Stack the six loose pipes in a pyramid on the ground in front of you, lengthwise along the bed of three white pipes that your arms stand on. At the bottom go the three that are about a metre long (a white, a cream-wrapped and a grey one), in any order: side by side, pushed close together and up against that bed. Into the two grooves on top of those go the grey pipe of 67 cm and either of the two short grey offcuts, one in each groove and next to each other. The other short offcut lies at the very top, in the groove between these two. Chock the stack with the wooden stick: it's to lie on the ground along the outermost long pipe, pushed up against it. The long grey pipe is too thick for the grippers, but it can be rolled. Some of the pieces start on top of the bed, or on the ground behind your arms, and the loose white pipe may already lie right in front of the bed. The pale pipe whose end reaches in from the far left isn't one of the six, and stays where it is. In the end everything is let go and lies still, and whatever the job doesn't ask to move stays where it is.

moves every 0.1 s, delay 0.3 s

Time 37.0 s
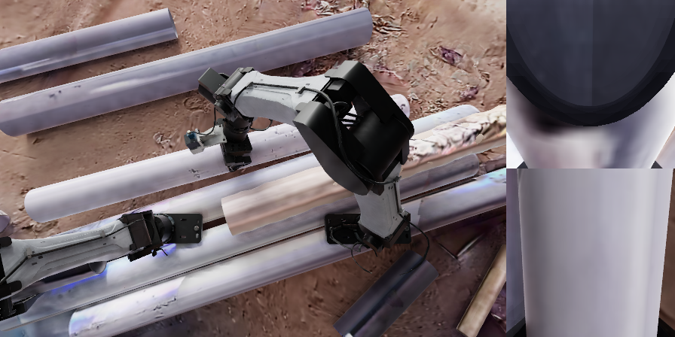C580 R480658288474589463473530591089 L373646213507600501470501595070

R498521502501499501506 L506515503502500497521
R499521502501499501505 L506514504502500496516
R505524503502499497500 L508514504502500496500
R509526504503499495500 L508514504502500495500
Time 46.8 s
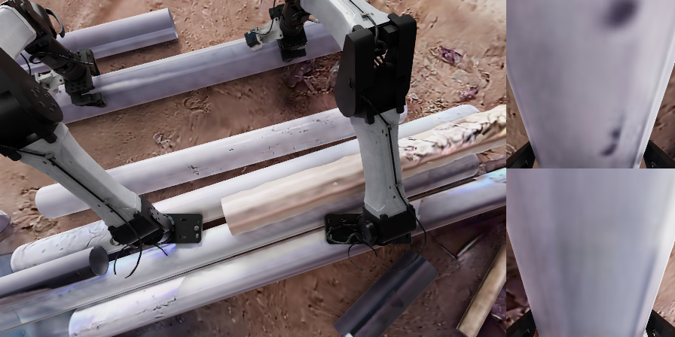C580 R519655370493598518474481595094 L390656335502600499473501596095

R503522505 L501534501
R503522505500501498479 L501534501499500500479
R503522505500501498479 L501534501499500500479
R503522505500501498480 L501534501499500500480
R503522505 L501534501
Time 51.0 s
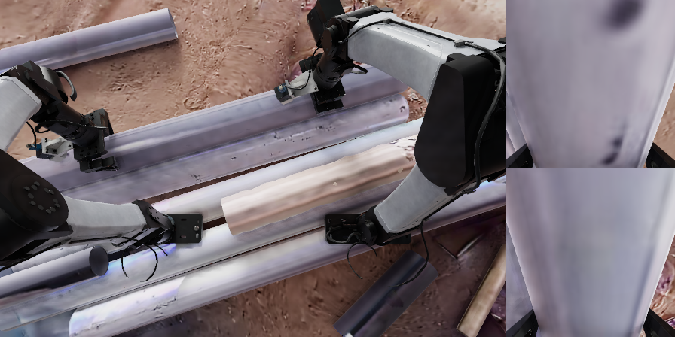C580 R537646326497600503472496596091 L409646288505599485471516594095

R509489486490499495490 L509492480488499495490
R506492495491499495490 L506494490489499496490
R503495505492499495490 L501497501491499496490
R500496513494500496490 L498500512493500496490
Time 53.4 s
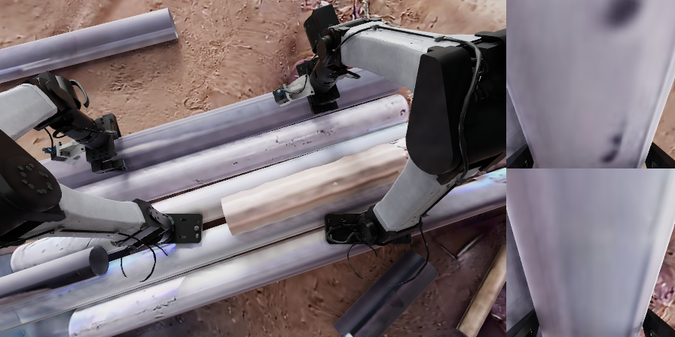C580 R537654328496600507471492595090 L409656289504599488470513595095

R508506490505500499490 L507500485504499501490
R507505493503500499490 L506500488502499500490
R505505497 L505501491
R504506500498500497490 L504502495497499498490
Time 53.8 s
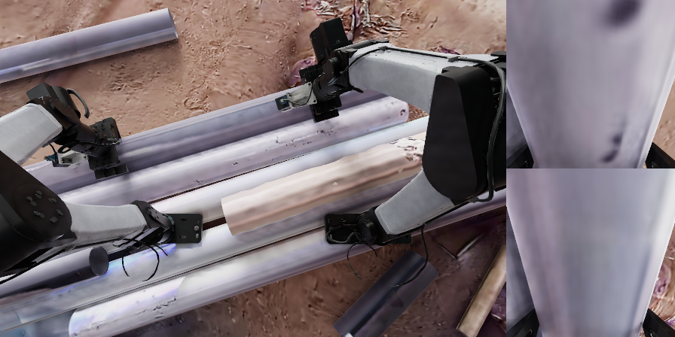C580 R537654327492598518472480594090 L409656288501600500471501596095

R504505501498500497490 L503501495497499498490
R504505501498500497490 L503501495497499498490
R504505501498500497490 L503501495497499498490
R504505501498500497490 L503501495497499498490
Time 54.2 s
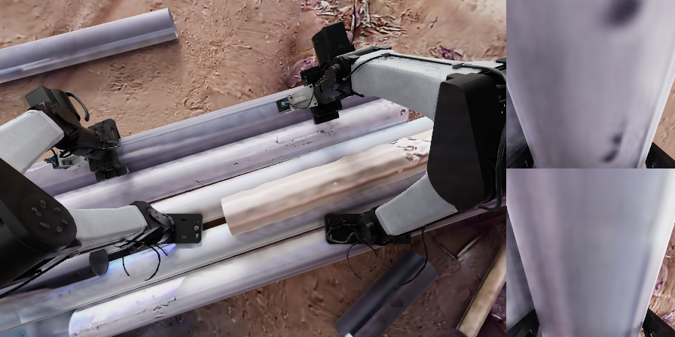C580 R537654326491597521472478593090 L410656288500600502471498596095

R504505501498500497490 L503501495497499498490
R504505501498500497490 L503500495497499498490
R504505501498500497490 L503500495497499498490
R504505501498500497490 L503500495497499498490
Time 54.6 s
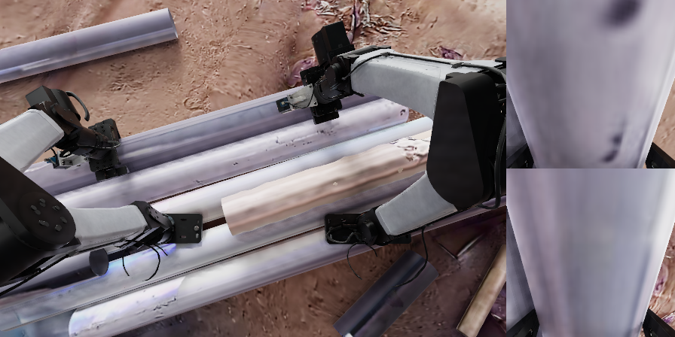C580 R537654326491598520472478593090 L410656288500600502471498596095

R504505501498500497490 L503500495498499498490
R504505501499500497490 L503500495
R504505501499500497490 L504500495
R504505501499500497490 L504500495
R504505501499500497490 L504500495
R504505501499500497490 L504500495
R504505500498500497514 L504500495498499499514
R504505500498500497505 L504500495
R504505500 L503500495
R504504499 L503500495
R504504499 L503500495
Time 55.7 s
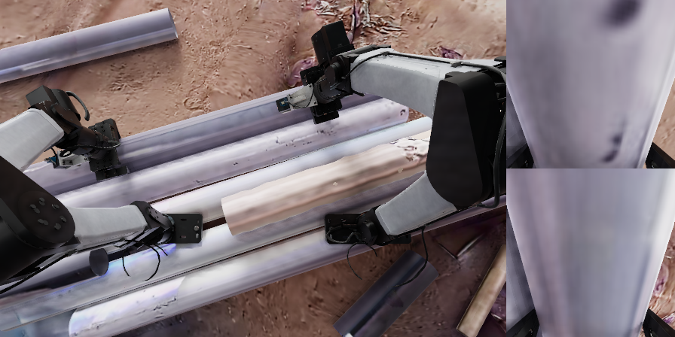C580 R537654327492598520472479594092 L410656288500600501470499596095

R504504499 L503500495
R504504498 L503500494
R503503498 L503500494
R504499497 L503495495
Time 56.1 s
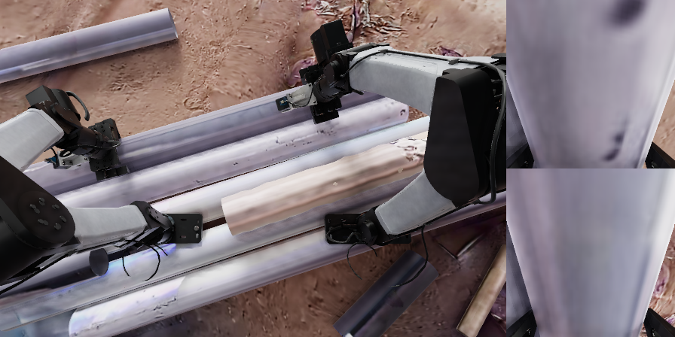C580 R537654327492598519472479594094 L410656288500600502470499595095

R504495497 L503490495
R505483495 L503477495
R505470493 L502466496
R509453490499502499500 L501452499502500502500
R511439487500504500500 L501443501505500504500
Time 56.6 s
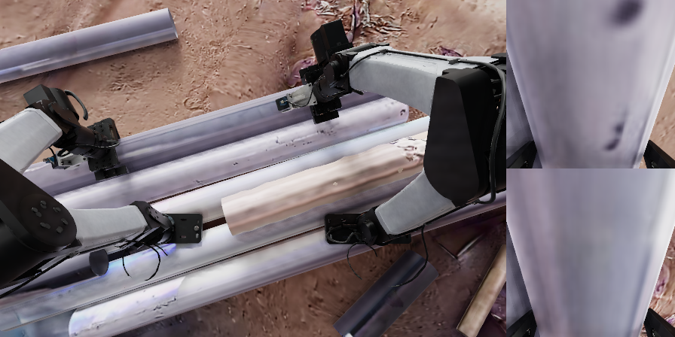C580 R537655327492598519472479594094 L410654287501600501470499595095

R517435486502509501500 L502437501507500505500
R522437486503514502500 L502435501507500505500
R526450482501518503500 L503444501506501504500
R527460481501519503500 L504452500505501503500
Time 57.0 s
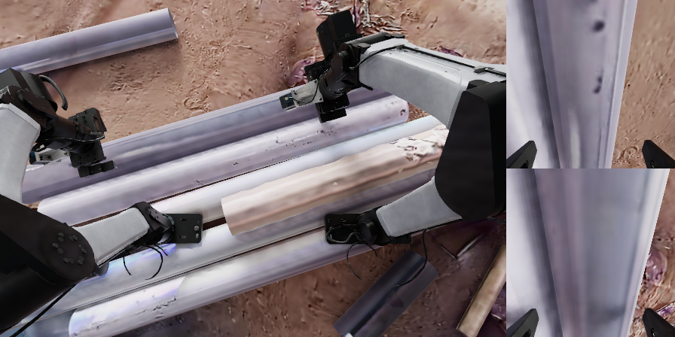C580 R540645324494598517473482595094 L409638289497600506469493595095

R525465482501519503500 L504458500505501503500
R524468482501519504500 L503458502505501503500
R524470481501520504500 L501456505506501504500
R524471480501520504500 L500455506507501504500
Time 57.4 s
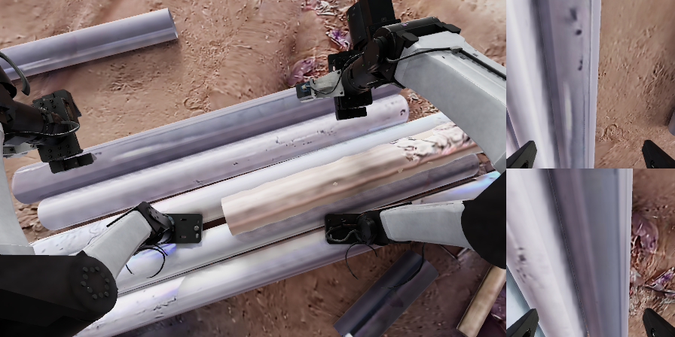C580 R548632320495598520488480597094 L409619290491598515470483594095

R526473477502520504500 L500456505507501504500
R529476473502520505500 L501456505508501505500
R528479473501519505500 L501460506507501504500
R528485471501518505492 L501470505506501503500
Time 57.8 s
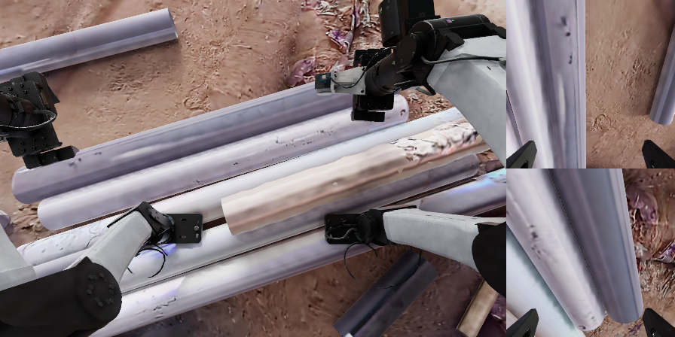C580 R556625316497598521506479598094 L409604291487597522471475592095

R528489470501516505492 L500479505504500502500
R530491467501516505495 L499485505503500502500
R519491476502511504500 L499490506503501502500
R518492477502510504493 L497494507502501502500
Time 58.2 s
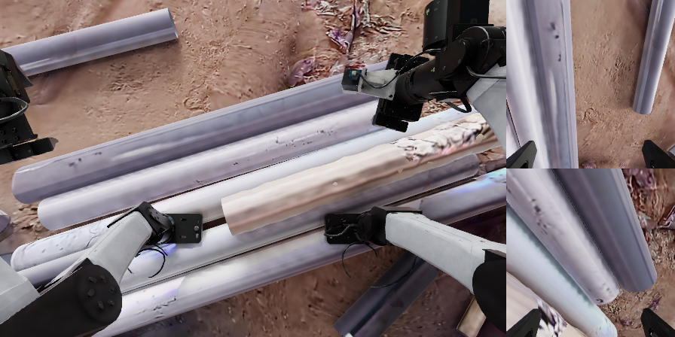C580 R568620309499597523526478594088 L409592291483594528472468590095

R520494476502510504493 L497498507
R528494471502512504500 L496498508
R519493477503508503500 L495497508
R517493478503507503493 L495497508502501502500
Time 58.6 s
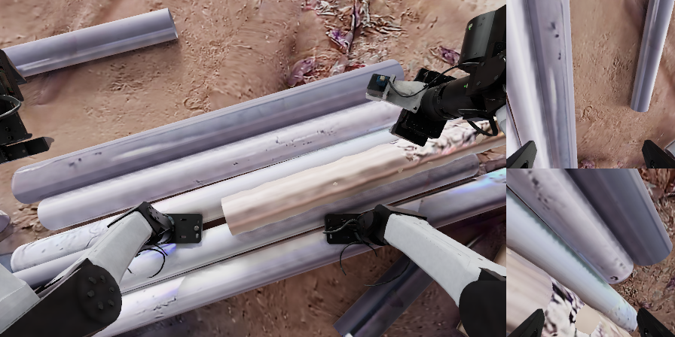C580 R577619302500597523542479588081 L410589291483594529472467590095

R519494476503508504493 L495498508502501502500
R526494472503511504500 L495498509502501502500
R518494478503507503500 L495498509502501502500
R515494480503505503493 L495498509502501502500
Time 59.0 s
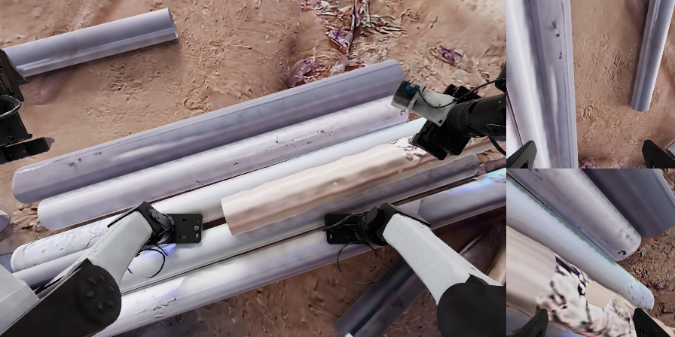C580 R587618294501597524554479581075 L410589291483594529472467590095

R518494479503506503493 L494498509502501502500
R525494475503510503500 L494498509502501502500
R517494482503507502500 L495498508502501502500
R517492483504506502494 L495498508503500502500
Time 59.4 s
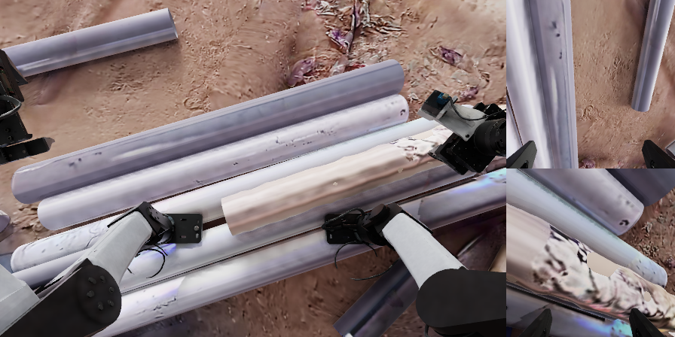C580 R597618286502597524565481573068 L410589291483594529472467590095

R520490482504507502494 L495497508503500502500
R528489477504511502500 L495498507503500502500
R520489485504506501500 L495497507503501502500
R516489484504506500500 L495498508503501502500
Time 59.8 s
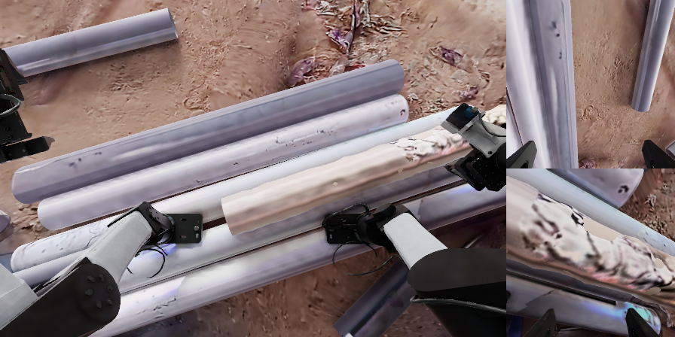C580 R605619278502597523575483564063 L410589291484594528472468590095

R516490479505508501500 L496498508503501502500
R521489472505512501500 L496498508503501502500
R514490481504508500500 L496498508503501502500
R511490482503507500500 L495498508503501502500
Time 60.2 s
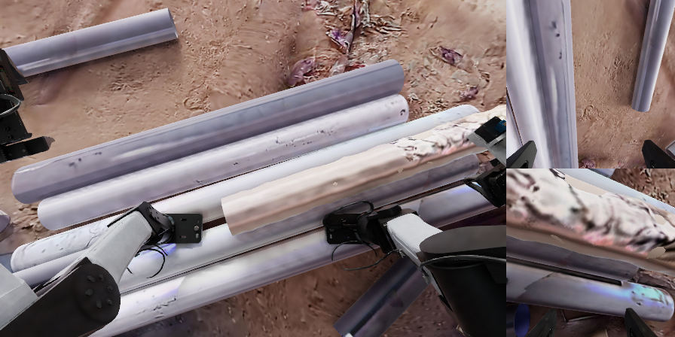C580 R614619270503597523583485554061 L410589291484594528472468590095

R511490478503508500500 L495498508503501502500
R516490468504513501500 L495498508503501502500
R511491478503509500500 L496498508503501502500
R510491479503508500500 L496498508503501502500
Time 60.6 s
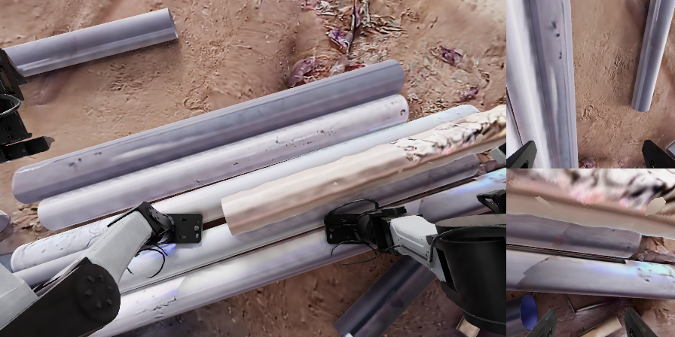C580 R620619260504597524590486542061 L410589291484594528472468590095

R512490477503509500500 L496498507
R517490468503513501500 L497498506
R512491478503509500500 L497499505
R511491480503508500500 L497499505
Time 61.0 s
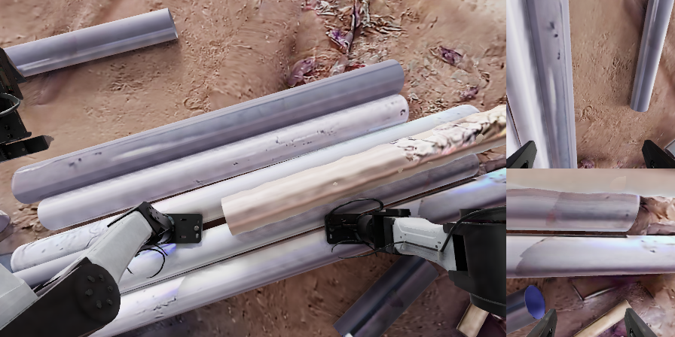C580 R625620250505597524595488529061 L410589291483594529472467590095

R512491477503510500500 L497499505
R517490469503514500500 L497499505
R512491478502510500500 L497499505
R512491480502510500500 L497499505
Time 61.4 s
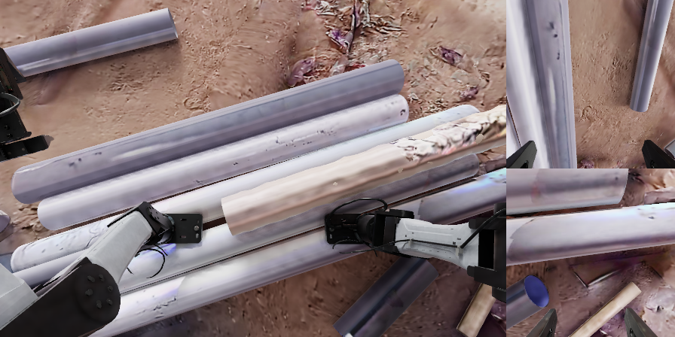C580 R630620239506597524598490516061 L410589292483594529472467590095

R513491477502511500500 L498499506
R518491468502515501500 L498499506
R512491477502512501500 L498499505
R511495479502513501500 L498499504
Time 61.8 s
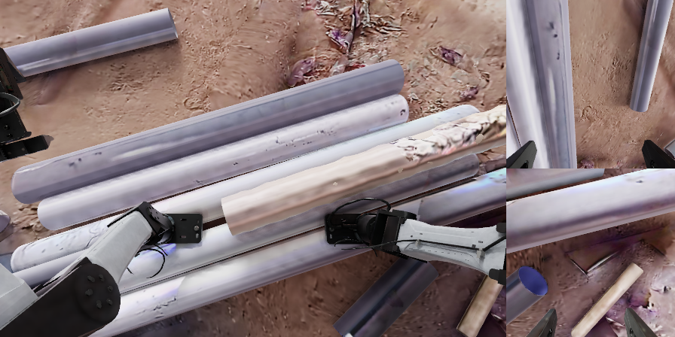C580 R635620229508597524600491504061 L410589292483594530472467590095

R511499477502515502500 L498499503
R514501472502517502500 L498499503
R515509470502519502500 L498499503
R516514473501519501500 L498499504
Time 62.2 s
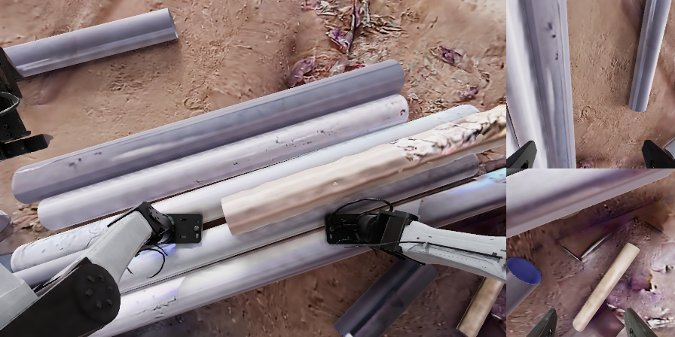C580 R639621219509597523599493491061 L409589292483594530472466590095

R516516476501519500500 L498499504
R518519475500519500500 L499499504
R519521474499520499500 L499500503
R519521475499519499500 L498500503
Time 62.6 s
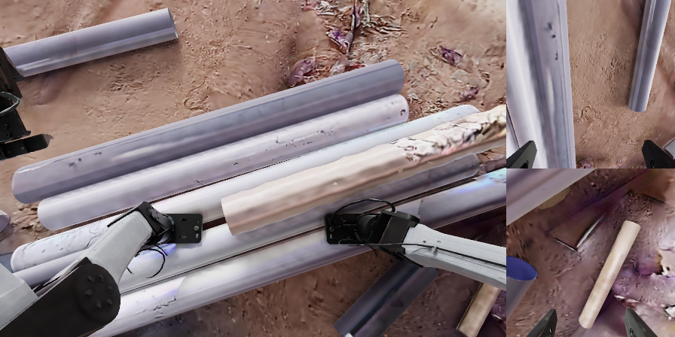C580 R642628210508597524597498474061 L409589292483594530472466590095

R516513481498515499500 L498500503
R514510484498513499500 L499500503
R513506485498512498500 L499500503
R513506485498512498500 L499500502
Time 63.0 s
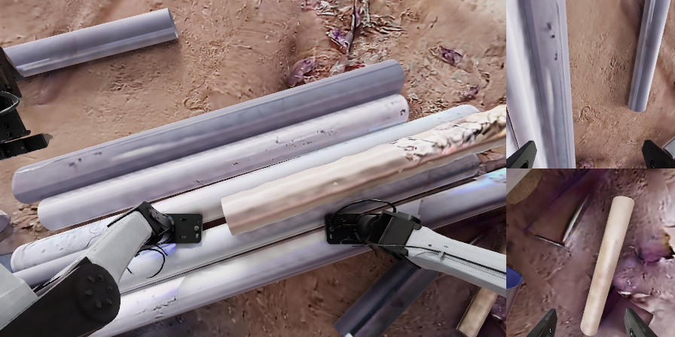C580 R646638203509597524591502458061 L409589292482594530472466590095

R511505485499511498500 L499500502
R510503488499509499500 L499500502
R510500490499508499500 L499500503
R510498491499507498500 L499500503
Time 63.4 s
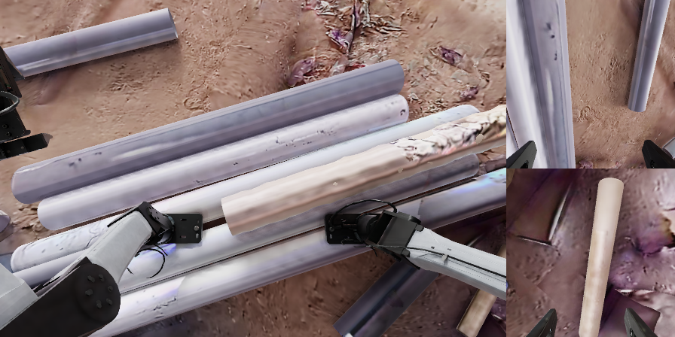C580 R647643199510597523587502451061 L409589292482594531472465590095

R509498491498507498500 L499500503
R508498491499507499500 L499500502
R507499491499506499500 L499500502
R506497493499505499500 L499500502
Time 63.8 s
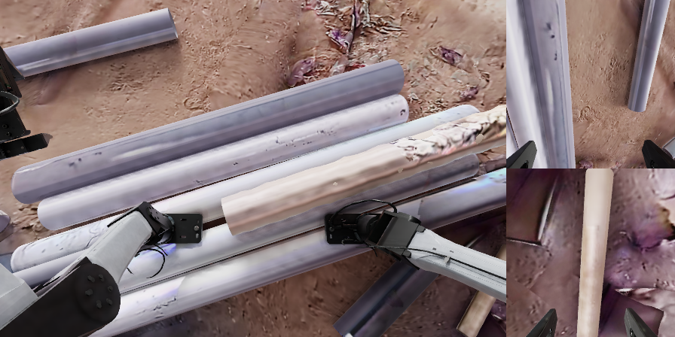C580 R649647197511597522583503445061 L409589292482594531472465590095

R505495495499504499500 L499500502
R505492497499503498500 L499500502
R505492497499503498500 L500500502
R505492497499503498500 L500500502
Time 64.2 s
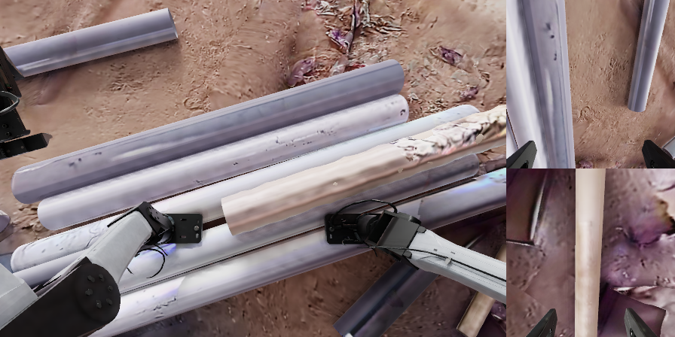C580 R650648195511597522581503442061 L409589292482594531472465590095

R504492498499503499500 L500500502
R504492498
R504492498
R504492498
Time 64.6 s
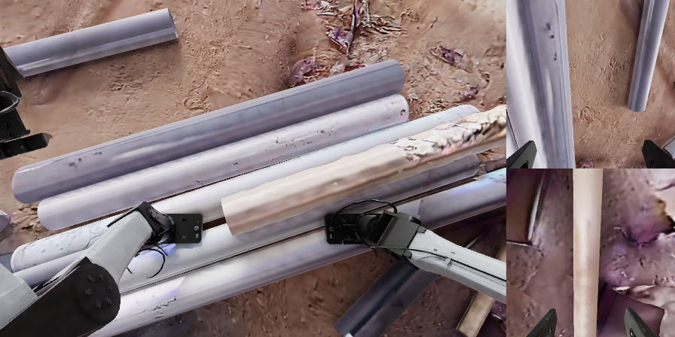C580 R650649195512597521581503442061 L409589292482594531472465590095

R504492498
R504492498
R503493499
R501494500
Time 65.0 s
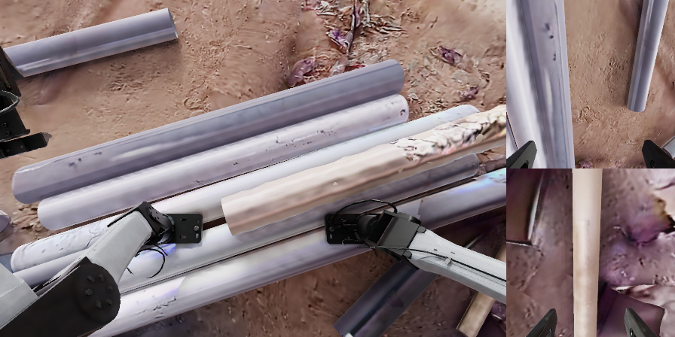C580 R650649195512597521581503441061 L409589293482593531472465590095

R500496501
R500496501
R500496501
R499496501
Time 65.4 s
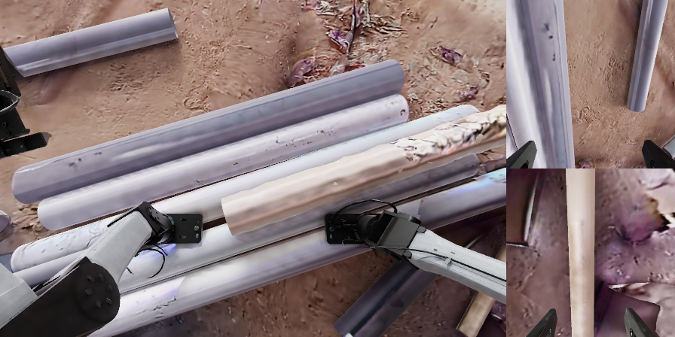C580 R651648194513597520580502440061 L409589293482593531473465590095

R499496502
R499496502
R499496502
R499497501
R500496501
R500496501
R499506504
R497517506
R496531510
R495542512
R498537509
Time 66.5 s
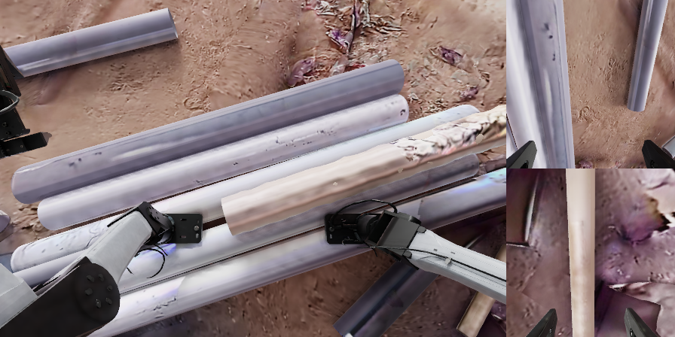C580 R651648194513597520579502439061 L409589293482593531473465590095

R504537508
R507536508
R507532508
R504529509
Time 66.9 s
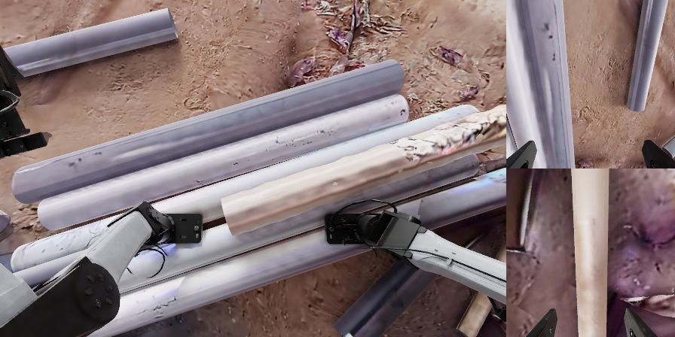C580 R648657196512597521579503439061 L409589293482593531473465590095

R503522507
R502518506
R500514506
R498511507
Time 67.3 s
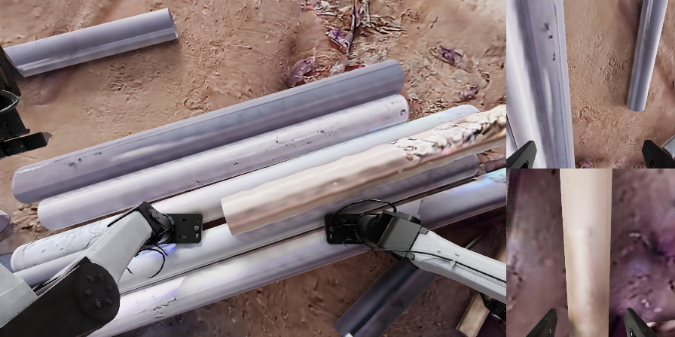C580 R650665197513597520579502439061 L409589293482593531473465590095

R497509507
R496509507
R495509507501499501460
R495509507501499501460
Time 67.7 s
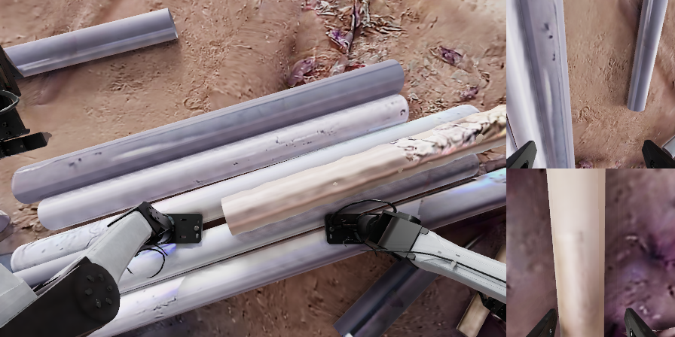C580 R652667197515597519579500438061 L409589293482593531473465590095

R497508507501499501479
R498508506501499500485
R498508506501499500484
R498508506501499500484
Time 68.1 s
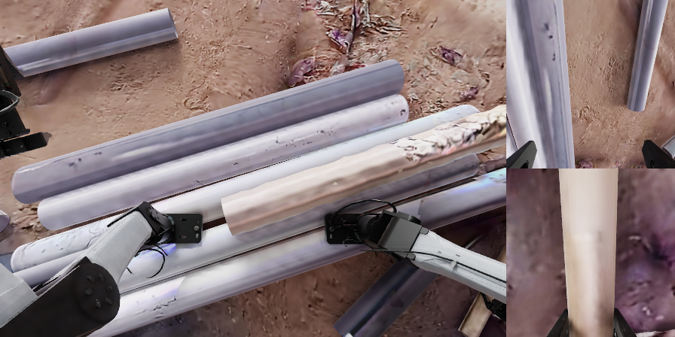C580 R651667197514597519579501438037 L409589293482593531473465590095

R498508506
R498508506
R498504506
R497500506
R496486509501498501490
R494472512
R490451520500496500490
R488431527500495500490
R489420533500492498490
R489421538500491497490
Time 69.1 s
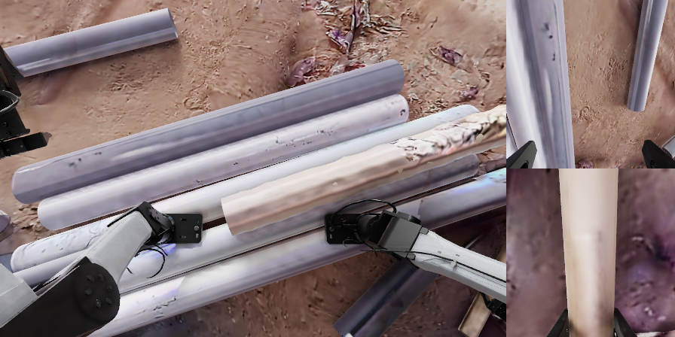C580 R650666199513597520579502439037 L409589293482593531473465590095

R486433549501487499490
R483443557501485501490
R482449563501482501490
R480452564501482500490
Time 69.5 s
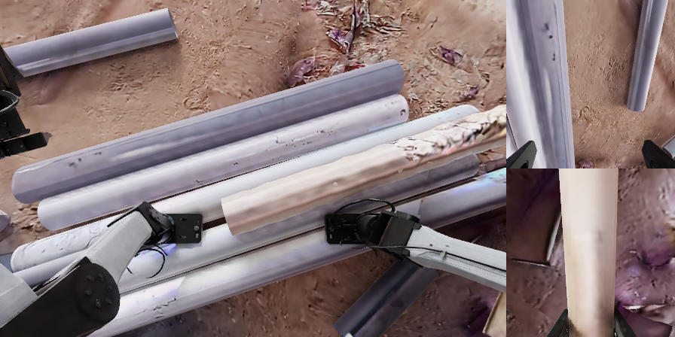C580 R649646208514597519584499446037 L409589293482593531473465590095

R479459556501484500490
R479466549501486500490
R480472543501487500490
R484479530501491500490
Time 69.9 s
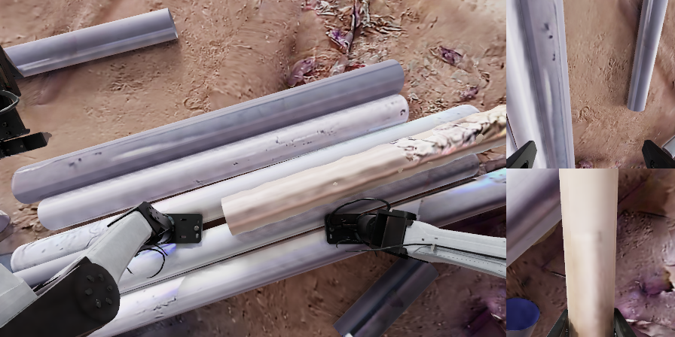C580 R647633228510597521593498464037 L409589293482593531473465590095

R485480531501490499490
R484480534501489498490
R483478541501487497490
R485479533501489498490
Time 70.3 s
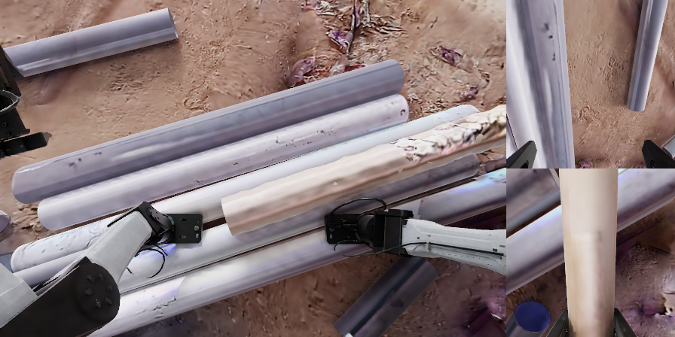C580 R643627241506597523598499478037 L409589293482593531473465590095

R485479531501490498490
R485480532501489498490
R485477538501487496490
R488477532502490496490
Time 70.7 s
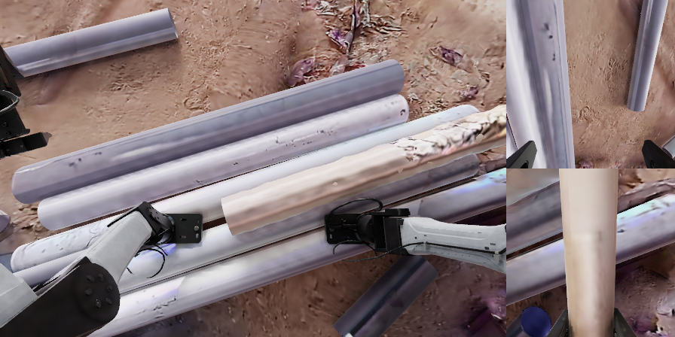C580 R640624253502597523600499492037 L409589293482593531473465590095

R486477530502490495490
R485477531502489495490
R481477536502487494490
R485478529503489495490
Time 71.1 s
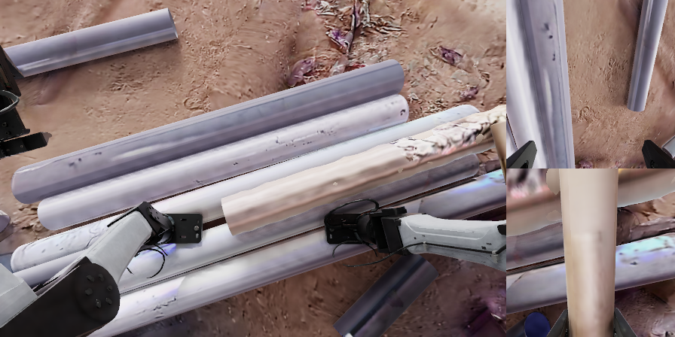C580 R636623264498597523600501506037 L409589293482593531473465590095

R483480526503490495490
R481482528503489496490
R476483534503487496490
R480484528503489496490
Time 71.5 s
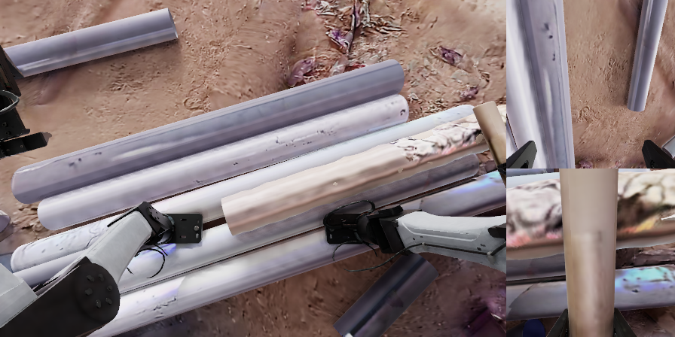C580 R631621275496597523598499520037 L409589293482593531473465590095

R481484526504490496490
R480484528504489496490
R476484534504487496490
R481484529504489496490
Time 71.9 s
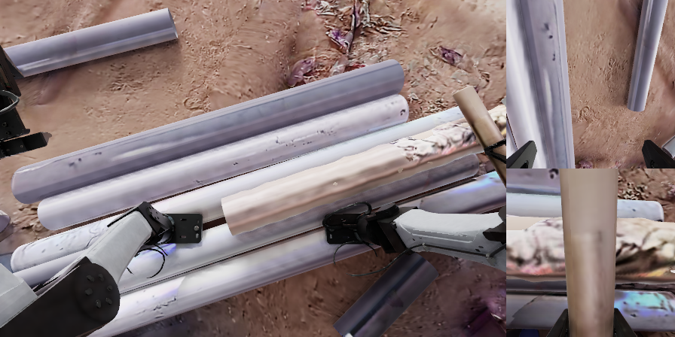C580 R624621285494597522594499534037 L409589293482593531473465590095

R482484527505490495490
R482484529505490495490
R478484534506488495490
R483484529506490496490
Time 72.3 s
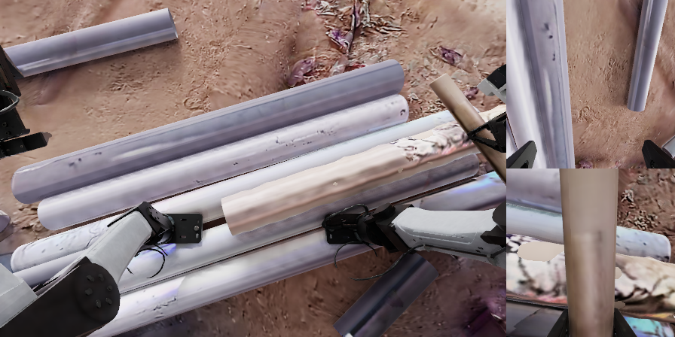C580 R616621294490597520588499547037 L409589293482593531473465590095

R482485527506491496490
R479487528506490496490
R472489531506488496490
R476489527506490497490
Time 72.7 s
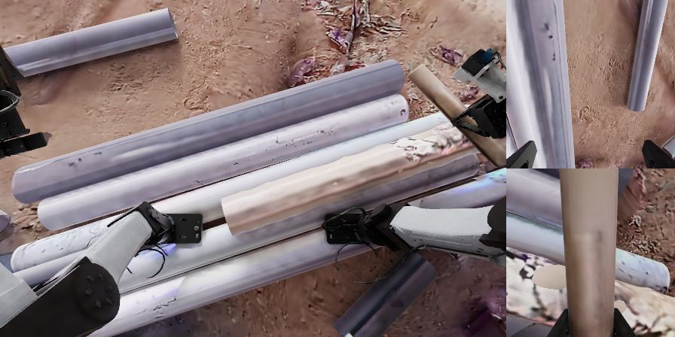C580 R608620301489597519581498558037 L409589293482593531473465590095

R477490525506491497490
R475491526505491498490
R470492529505489498490
R475492525505490498490
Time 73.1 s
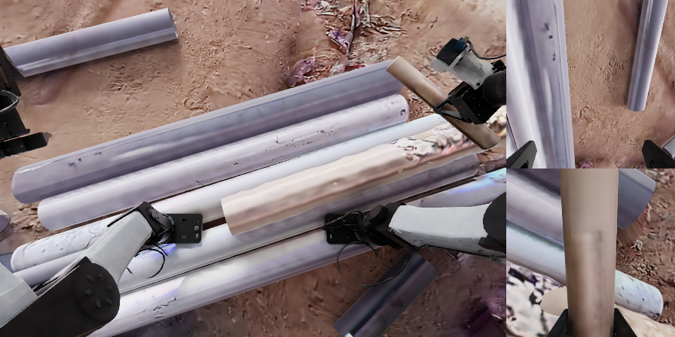C580 R599620309488597519573496568037 L409589293482593531473465590095

R477490526506491498490
R476488529507491498490
R470489534507489498490
R475489529507490498490
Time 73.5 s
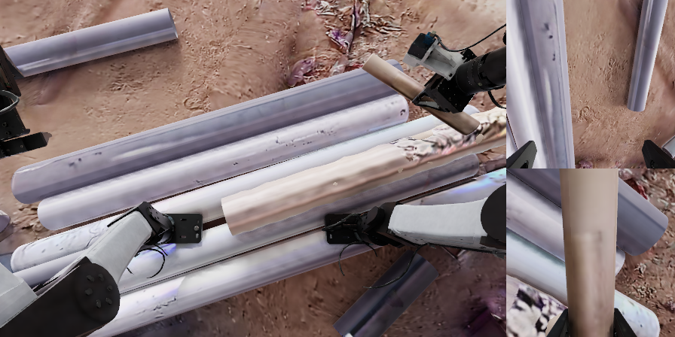C580 R589622315485597517564496577037 L409589293482593531473465590095

R474489528507490498490
R473489528508490498490
R468489532508489499490
R473489528508491499490
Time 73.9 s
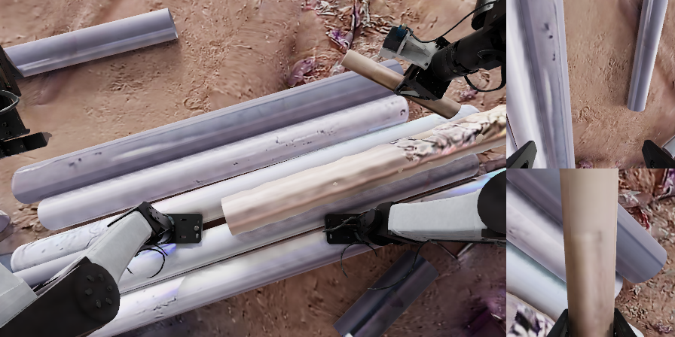C580 R580623321484597516554496584037 L409589293482593531473465590095

R472490525508491500490
R469491523509491500490
R462492525509489500490
R469490523509491500490
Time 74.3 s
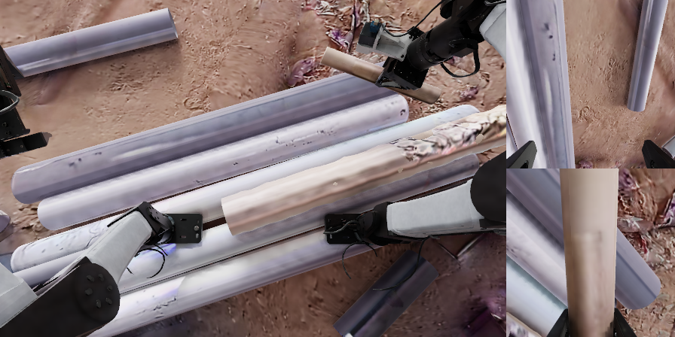C580 R570624327483597515543494590037 L409589293482593531473465590095

R470491523509492500490
R468491522510491501490
R461492523511490501490
R466491521510491501490
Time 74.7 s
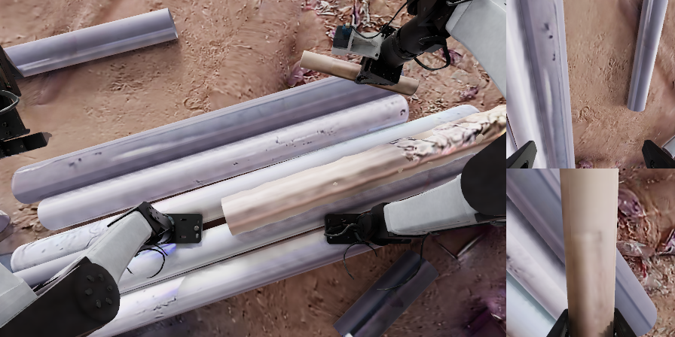C580 R558626330481597514532493595037 L409589293482593531473465590095

R465491522510491501490
R465491523511491501490
R459492525511490502490
R466490522511492502490
